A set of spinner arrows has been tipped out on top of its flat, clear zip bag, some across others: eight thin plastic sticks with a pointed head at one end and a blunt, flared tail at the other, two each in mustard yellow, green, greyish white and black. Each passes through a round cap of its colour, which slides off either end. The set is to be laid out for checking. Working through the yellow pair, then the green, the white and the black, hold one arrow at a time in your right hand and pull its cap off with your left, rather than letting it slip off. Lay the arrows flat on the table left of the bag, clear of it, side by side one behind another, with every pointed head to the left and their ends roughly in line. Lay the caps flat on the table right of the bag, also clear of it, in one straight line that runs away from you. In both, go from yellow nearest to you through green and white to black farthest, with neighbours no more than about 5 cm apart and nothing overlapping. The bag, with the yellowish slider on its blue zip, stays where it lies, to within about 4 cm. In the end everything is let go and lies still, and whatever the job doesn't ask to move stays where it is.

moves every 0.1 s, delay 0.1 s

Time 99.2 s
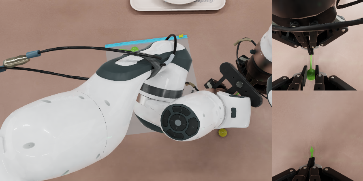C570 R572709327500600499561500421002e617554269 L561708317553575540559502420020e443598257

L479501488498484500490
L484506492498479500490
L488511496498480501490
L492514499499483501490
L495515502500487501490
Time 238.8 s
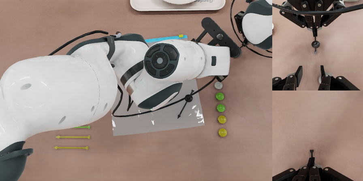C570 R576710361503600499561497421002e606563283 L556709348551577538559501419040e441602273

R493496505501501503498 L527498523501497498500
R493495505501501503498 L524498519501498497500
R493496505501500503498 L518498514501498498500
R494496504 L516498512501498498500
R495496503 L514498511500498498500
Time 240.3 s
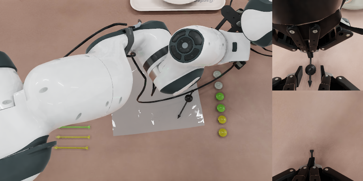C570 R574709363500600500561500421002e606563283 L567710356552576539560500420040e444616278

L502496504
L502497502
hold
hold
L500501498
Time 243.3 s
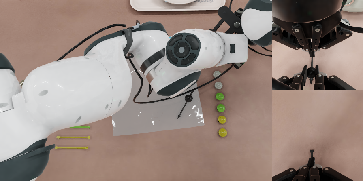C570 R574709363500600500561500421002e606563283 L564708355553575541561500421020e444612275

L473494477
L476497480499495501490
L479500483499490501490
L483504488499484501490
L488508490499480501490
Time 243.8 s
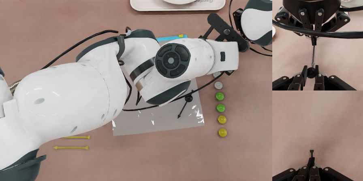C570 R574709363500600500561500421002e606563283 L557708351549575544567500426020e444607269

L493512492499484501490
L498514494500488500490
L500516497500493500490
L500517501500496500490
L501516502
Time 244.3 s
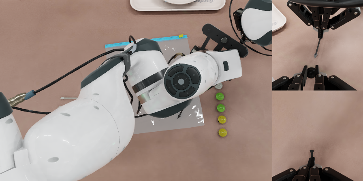C570 R574709363500600500561500421002e606563283 L554711349541575551578500437020e447609259

L504512501
L506511500
L507510500
L507509500
L506508500
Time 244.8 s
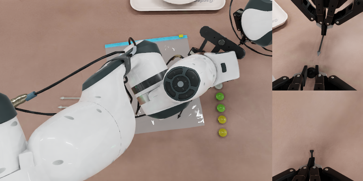C570 R574709363500600500561500421002e606563283 L554714349540576552578501437020e447611258

L506507500
L506506500
L506505500
L506505500
L506505500
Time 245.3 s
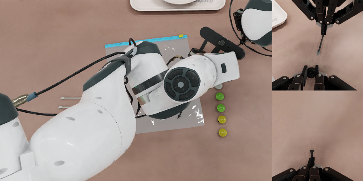C570 R574709363500600500561500421002e606563283 L554714349541575551578500438020e447612258

L504504500
L502503501
hold
hold
L499498501
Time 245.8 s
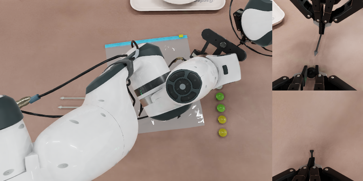C570 R574709363500600500561500421002e606563283 L556716349541575552578500438020e448614259

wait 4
L499500498
L499500498
L499500498
L499500498
L499500498
L499500498
L499500498
L499500498
L499500498
L499499498500500500521
L499499499500500500521
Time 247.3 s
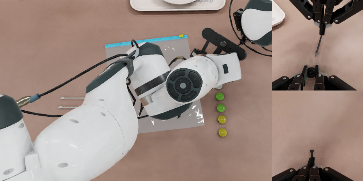C570 R574709363500600500561500421002e606563283 L556716349541575552578500438020e448614259

L499499499500500500521
L499499499500500500514
hold
hold
hold
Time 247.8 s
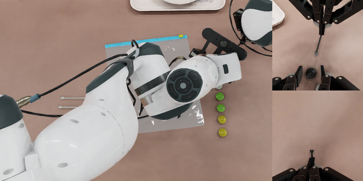C570 R574709363500600500561500421002e606563283 L556715349541575552578500438040e448614259

L498500499
L498500499
hold
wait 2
L500487500
L500474500
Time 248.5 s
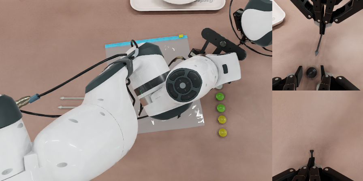C570 R574709363500600500561500421002e606563283 L555715349541576551578500438040e447612258

L488467497499500501500
L475464493497500503500
L466469491496500504500
L457476492495500505500
L451482495495501505500
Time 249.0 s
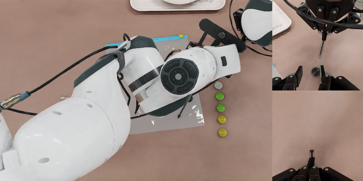C570 R574709363500600500561500421002e606563283 L550704348540577550578500437040e444601258

L453487498496501504500
R491497497500502500498 L453490503496501503500
R481494494500503500498 L454490508496501502500
R475492492500505500498 L457491511497502502500
R469490491500505500498 L456490514497502502500
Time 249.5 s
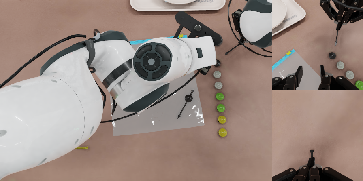C570 R571709361500600500560500420002e605563282 L532702348535582545578501437040e437587260

R467489492500506500498 L456488515497502502500
R469489493500506500498 L459488514497501501500
R470491493500506500498 L458487514497501501500
R470492492499506500498 L457487515498501501500
R471494492499506500498 L459487515498502501500
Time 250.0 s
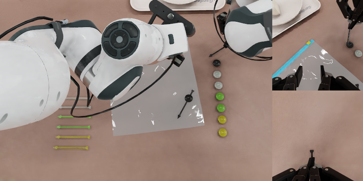C570 R559707358499600502555502416002e601563280 L515700352532586540577501436040e428577266

R470495492499506500498 L458487516498501501500
R468497492498506500498 L458486517498501501500
R469498492498506499498 L460486517498501500500
R465500492498507499498 L459487517498501501500
R461502491498507499498 L458487517498501501500
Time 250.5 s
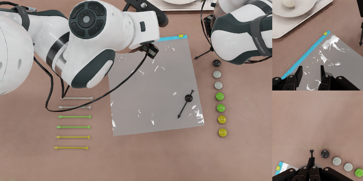C570 R549705354498600502549503413002e598563277 L498699356529589535576501435040e419569271

R468504494498506499498 L468488515
R464505494499506499498 L468488515498500501500
R461506494499507499498 L467488515497500501500
R455506492498508499498 L462488517497501502500
R451506490498508499498 L458487519497501502500
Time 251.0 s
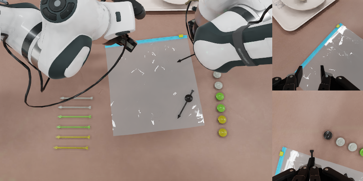C570 R536705351498600503543503410002e594565276 L485697359527591532575501434040e410564275

R450506489498508499498 L455486520497500502500
R450506490498508499498 L455486519497500502500
R450506490498508499498 L456486518497500502500
R450506490498508499498 L457487518497500502500
R449506490498508500498 L457487518497499502500
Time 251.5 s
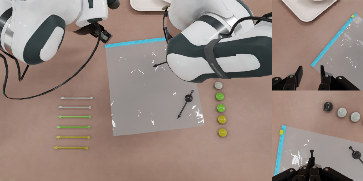C570 R519705346498600503535503406002e587569274 L467695363523593527574501433040e400560277

R449506489498509500498 L457487519497499502500
R449506489498509500498 L457487519497499502500
R449506488498509499498 L457486520497499502500
R448507488498508499498 L457486520497499501500
R448507488498508500498 L456486521497499501500
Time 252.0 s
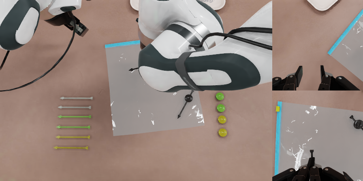C570 R503704341497600503526504403002e580574273 L451694367519596522573501432040e393557278

R448507489498508500498 L455486521497499501500
R449507489498509500498 L455486521497498502500
R448507488497509500498 L469488519
R448507488497509500498 L481489517
R447507487497509500498 L492491514
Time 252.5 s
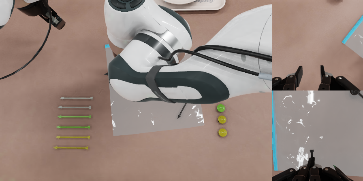C570 R486704337497600504517504402002e573581272 L438692370517597518573500431040e388555277

R447508487497509500498 L496492513
R446509486497509500498 L496492513
R446510486497509500498 L497492514
R447515486497509500498 L497492514
R451518487497508500498 L498494512
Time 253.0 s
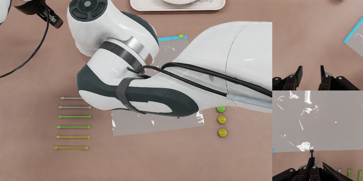C570 R469705332497600504507504400002e566590271 L437691371517597518573500432040e387555277

R461518490497506500498 L499496509
R467519492497505501498 L500499506
R472518493497505501498 L500501503
R475516492496505501498 L501502501
R480512492496504500498 L501503500
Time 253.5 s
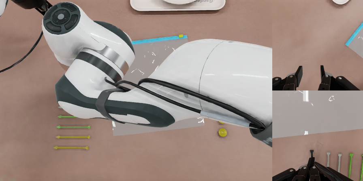C570 R459709331497600505502505400002e560601272 L437689373517597519573500432040e386555277

R484513492496503500498 L501503500
R488514493496503500498 L501503501
R491515493496503500498e492522497 L501503501
R492514493496502500498e493520496 L501503501
R493514493497501500498 L501503501
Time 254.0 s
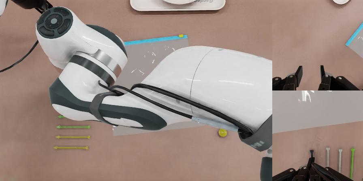C570 R456713331497600505499505400002e558607272 L437689373517597519574500433040e387555277

R493514492497500500498 L501503501
R494514492496500501498 L501502501
R495511494496500501498
R495508495496500501498
R494506495496500501498
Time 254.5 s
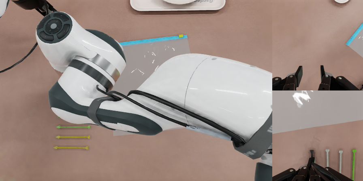C570 R456715330498600505499505400002e557609271 L437690373517597519574500433040e387555278

R493506495496500501498
R494506495496500501498
R496506496497499501498
R497505498
R499503499
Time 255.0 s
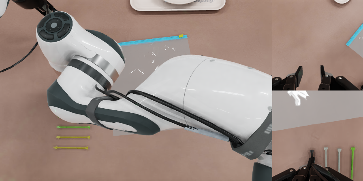C570 R455717329496600503499502400002e557610271 L437690373517597519574500433040e387555278

hold
hold
R501498500
R501498500
hold
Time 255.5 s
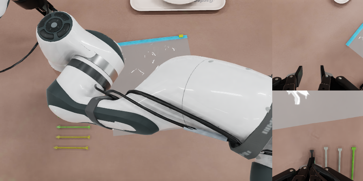C570 R454717329496600502499502400002e557612271 L437690373517597519574500433040e387555278

R501499499
R501499498
R501499498
R501499498
R501499498
R501499498
R501499498
R501499499
R501499499
R501499499
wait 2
R502499500500500499521
R502499500500500499521
R502499500500500499520
R501499500500500500509
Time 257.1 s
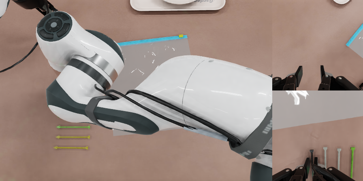C570 R455717329496600502499502400023e557611271 L437690373517597519574500433040e387555278

hold
hold
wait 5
R499487501
R499473501
R510467499501494500500
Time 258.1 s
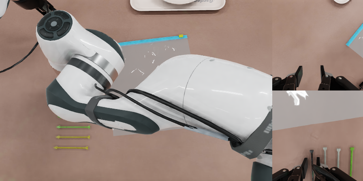C570 R454714329496600502499502400022e558608271 L437690373517597519574500433040e387555278

R523465497501487499500
R537472494501481497500
R546479492501478497500
R551487491502477498500
R553493491502476498500
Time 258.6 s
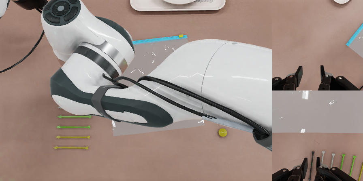C570 R463704327496600500521501402022e563595269 L437690373517597519574500433040e387555278

R555496491502476498500
R555497492502476498500
R554496494502476499500
R553495495502476500500
R552494496502477500500
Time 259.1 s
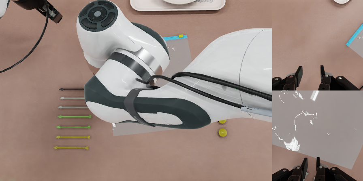C570 R482704323498600499550500414022e572580267 L437690373517597519574500433040e387555278

R551493497502477500500
R550493498502477500500
R549493499502476500500
R549493499502476500500
R548493500502477500500
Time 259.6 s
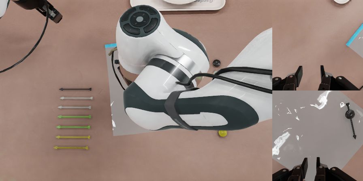C570 R501704319500600499575499433022e582569266 L437690373517597519574500433040e387555278

R548492500502477501500
R545492501502478501500
R532492503502484501500
R528492504502486501500
R523492506502488501500
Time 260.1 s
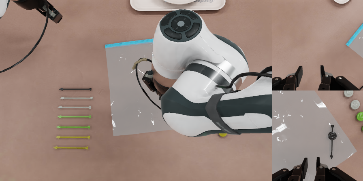C570 R517703315501600498589498455022e591562264 L437690373517597519574500433040e387555278

R520493507502488501500
R517494508503490501500
R513494509503492501500
R510494509503494502500
R508493510502495502500
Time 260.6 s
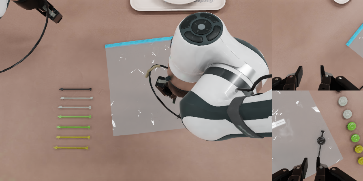C570 R525703314501600498595498468022e596559263 L437690373517597519574500433040e387555278

R507493511502495502500
R506493511502496501500
R505493511502496501500
R504493511502497501500
R501494511502474502500
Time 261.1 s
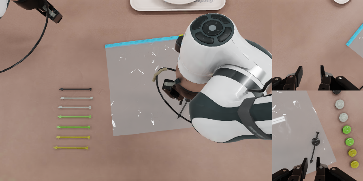C570 R529703313502600498597498475022e599558263 L437690373517597519574500433040e387555278

R499494512502452502500
R497494513502435502500
R496494514502428502500
R495494514502425502500
R495494513502424502500
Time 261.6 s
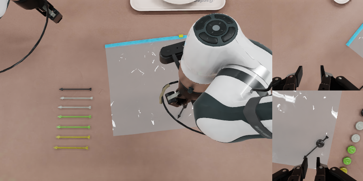C570 R530703313501600498587500549022e600557264 L437690373517597519574500433040e387555278

R494494513502423502500
R494494513502423502500
R495494513502423501500
R495494513502423501500
R495494513502423501500
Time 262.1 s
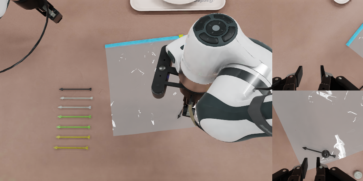C570 R530703313500600499503501600022e602557266 L437690373517597519574500433040e387555278

R495494512501424500500
R496495512501424500500
R496495512501424500500
R495496513501447500500
R495496513501471500500
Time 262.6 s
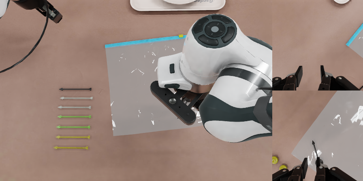C570 R530702313500600499418501558022e603557268 L437690373517597519574500433040e387555278

R495497512501489500500
R495497512501497500500
R495497512
R495497513
R495497512
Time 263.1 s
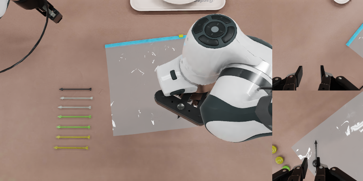C570 R530702314500600500413500549022e604557268 L437690373517597519574500433040e387555278

R494498509
R495499505
R496502501
R497504499
R498505499
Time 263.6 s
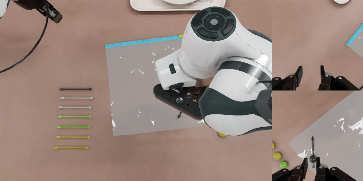C570 R529700316500600500413500549022e604557268 L437690373517597519574500433040e387555278

R498504499
R498503500
hold
hold
hold
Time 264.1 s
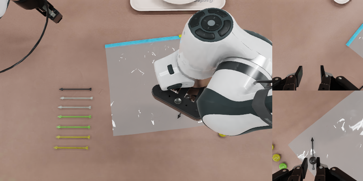C570 R528702316500600499413501550022e603558269 L437690373517597519574500433040e387555278

hold
hold
R499511495501499500510
R497520492501499500511
R497522490500500501510
R497525490
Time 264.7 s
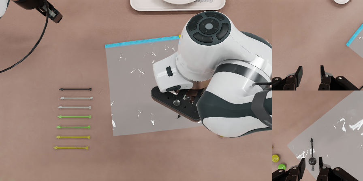C570 R528704315501600500413500550033e602559271 L437690373517597519574500433040e387555278

R499524492
R500520494
R501518496
R502515498
R503513500
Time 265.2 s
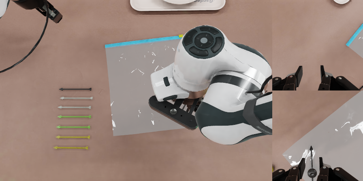C570 R527712313500600499413501550033e598562274 L437690373517597519574500433040e387555278

R503509500
R502508500
R502508500
R502508501
R503509501
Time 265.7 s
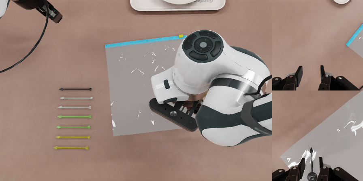C570 R527715313500600499413500550033e597563276 L437690373517597519574500433040e387555278

R502507501
R502505501
R502503500
R501501501
hold
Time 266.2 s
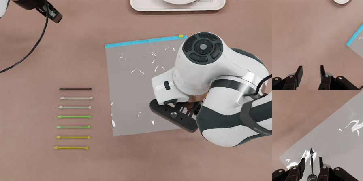C570 R527716313500600499413500550033e596564276 L437690373517597519574500433040e387555278

hold
R502501500
R502501499
R502501499
R502500499
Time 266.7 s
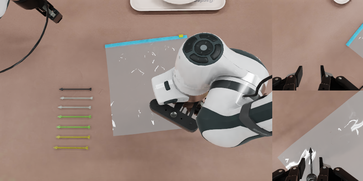C570 R527716313500600500413500550033e596564276 L437690373517597519574500433040e387555278

hold
hold
hold
R501500499500500500467
R501500499500500500467
R501500499500500500468
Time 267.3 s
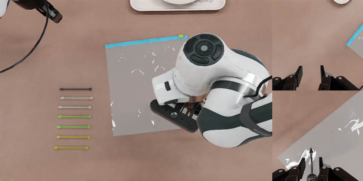C570 R527716313500600500413500550017e596564276 L437690373517597519574500433040e387555278

R502499499500500500483
R501498499
R501498499
R501498499
R501498499
R501498499
R501498499
R501498499
R501484499
R501469499
R505464504500505499498 L514501497502501499500
R511463509500510499498 L528503494503502497500
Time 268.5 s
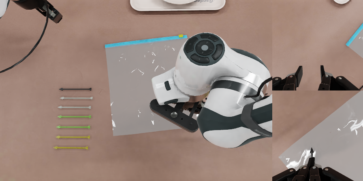C570 R527713313499600501414499550002e598562275 L437690373517597519574500433040e387555277

R518470517499516499498 L541504491504502496500
R523478522498520500498 L546506491504502496500
R527487528498523500498 L546508493504502497500
R529492532498525500498 L546511496504500497500
R528495533498526500498 L546513498505500497500
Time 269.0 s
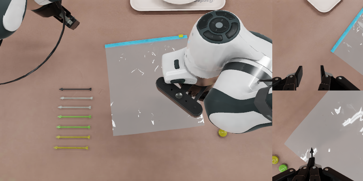C570 R535706322500600502428499569002e603559272 L453689367523595522570499429040e390556276

R527495533498527500498 L547515499505499497500
R526494533498527501498 L549516500504500497500
R524494533498527501498 L550515501504500497500
R523494534498526501498 L552514503504500497500
R522493535498526501498 L553514504504499497500
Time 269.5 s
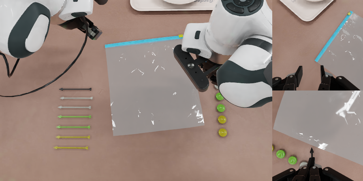C570 R547706335501600502454499589002e606559275 L469690362528592526568500427040e396558276

R521493536498526501498 L554515504504499496500
R521494537498526501498 L554515503505500496500
R520496537498526501498 L554516503505500496500
R520497538498527501498 L554516503504500497500
R519499538497527501498 L555516503504500497500
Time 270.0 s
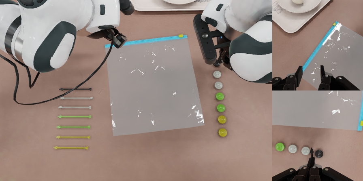C570 R558704348501600503485497599002e608559277 L486692357533590529567499426040e404562277

R519501539497527501498 L555515504504500497500
R518504540497526501498 L554515505505500496500
R518507541497526501498 L553516506505500496500
R517511540497526501498 L553516506506500497500
R516514540497526501498 L553517505505500497500
